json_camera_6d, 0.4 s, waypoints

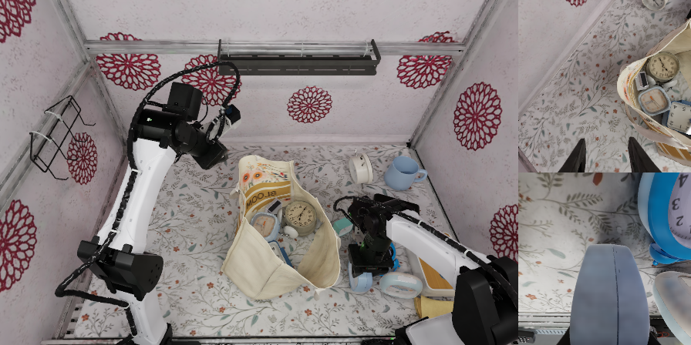R 281 275 827, -2 75 66, 100 2 1, 39. L -102 -51 766, 35 13 93, 64 69 -34, 41. Camera 891, 0 -64 -77
{"right": {"position": [0.281, 0.275, 0.827], "rotation": [0.001, -0.659, 0.752, 1.000, 0.015, 0.012], "gripper": 0.039}, "left": {"position": [-0.102, -0.051, 0.766], "rotation": [0.687, -0.709, -0.157, 0.637, 0.692, -0.339], "gripper": 0.041}}

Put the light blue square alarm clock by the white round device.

{"right": {"position": [0.282, 0.275, 0.827], "rotation": [0.002, -0.651, 0.759, 1.000, 0.012, 0.007], "gripper": 0.061}, "left": {"position": [-0.102, -0.051, 0.766], "rotation": [0.683, -0.714, -0.155, 0.644, 0.689, -0.334], "gripper": 0.041}}
